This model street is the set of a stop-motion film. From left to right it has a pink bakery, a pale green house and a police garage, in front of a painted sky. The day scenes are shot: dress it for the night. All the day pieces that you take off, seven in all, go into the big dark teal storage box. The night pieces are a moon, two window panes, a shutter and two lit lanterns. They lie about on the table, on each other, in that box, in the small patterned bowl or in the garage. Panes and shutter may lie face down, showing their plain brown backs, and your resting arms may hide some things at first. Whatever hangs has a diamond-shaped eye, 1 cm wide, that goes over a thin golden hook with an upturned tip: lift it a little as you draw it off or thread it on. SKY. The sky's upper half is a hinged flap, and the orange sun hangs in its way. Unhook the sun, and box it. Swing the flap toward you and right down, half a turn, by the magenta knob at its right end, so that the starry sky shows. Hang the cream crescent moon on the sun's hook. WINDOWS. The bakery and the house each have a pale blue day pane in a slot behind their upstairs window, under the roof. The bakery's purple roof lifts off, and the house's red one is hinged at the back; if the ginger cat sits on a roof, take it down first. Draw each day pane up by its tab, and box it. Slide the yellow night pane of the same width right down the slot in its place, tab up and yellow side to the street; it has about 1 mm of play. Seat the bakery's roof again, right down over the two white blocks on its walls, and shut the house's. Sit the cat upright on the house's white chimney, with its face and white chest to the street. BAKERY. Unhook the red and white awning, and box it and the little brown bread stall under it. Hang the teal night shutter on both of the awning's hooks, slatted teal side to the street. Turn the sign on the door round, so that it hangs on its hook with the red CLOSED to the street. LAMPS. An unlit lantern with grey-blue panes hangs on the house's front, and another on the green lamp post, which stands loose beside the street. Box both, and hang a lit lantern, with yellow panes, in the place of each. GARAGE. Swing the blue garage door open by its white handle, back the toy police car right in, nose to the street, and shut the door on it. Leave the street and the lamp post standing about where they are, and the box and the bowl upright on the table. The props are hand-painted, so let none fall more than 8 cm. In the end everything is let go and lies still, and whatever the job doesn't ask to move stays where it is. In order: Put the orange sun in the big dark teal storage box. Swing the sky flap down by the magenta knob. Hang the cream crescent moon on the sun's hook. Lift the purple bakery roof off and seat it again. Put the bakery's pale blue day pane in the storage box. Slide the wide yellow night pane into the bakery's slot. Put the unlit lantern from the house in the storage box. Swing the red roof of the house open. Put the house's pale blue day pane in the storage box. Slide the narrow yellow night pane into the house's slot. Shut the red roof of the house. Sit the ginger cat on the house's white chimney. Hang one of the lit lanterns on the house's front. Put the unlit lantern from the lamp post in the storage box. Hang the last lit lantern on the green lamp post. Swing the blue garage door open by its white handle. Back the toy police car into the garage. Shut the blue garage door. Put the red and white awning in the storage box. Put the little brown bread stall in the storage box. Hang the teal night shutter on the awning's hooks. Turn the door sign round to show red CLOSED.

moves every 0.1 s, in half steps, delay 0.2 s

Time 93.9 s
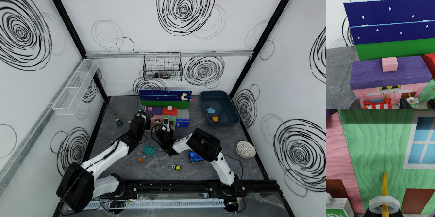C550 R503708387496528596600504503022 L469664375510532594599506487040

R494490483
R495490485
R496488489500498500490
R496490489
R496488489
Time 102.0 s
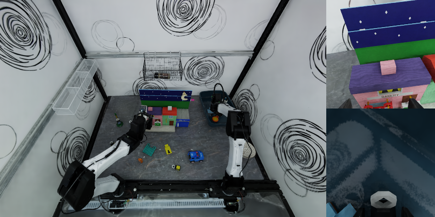C550 R614720424540579547572505430039 L473664376510529595597518484059

R477368480502498500500 L574490513529514608500
R483390487 L576490512528512613500
R490430484496500501500 L577488514529510615500
R496478480492500502500 L576490512528508613500
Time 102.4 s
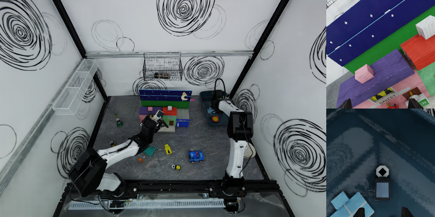C550 R611702423540577550572507431039 L490670376510526596566571474059

R495502485490500502500 L573498509524506611500
R495508487492500502500 L570502512521504598500
R496506491 L566502514518504584500
R496506493 L540510532513500559500
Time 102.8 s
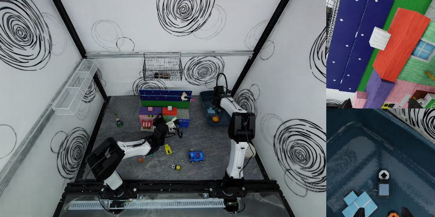C550 R611700422540578548572506431039 L502675376506522597523595478059

R494506493 L516520546507498541500
R494506493 L498514539503496524500
R497506495 L490506531501496512500
R495504497 L496494519
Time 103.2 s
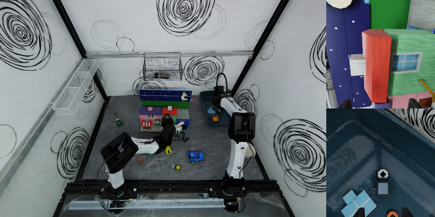C550 R611700421540578547572505430039 L506680381502520598496598480059

R496502499 L503492512
R496502499 L506492509
L506494509
L506494509
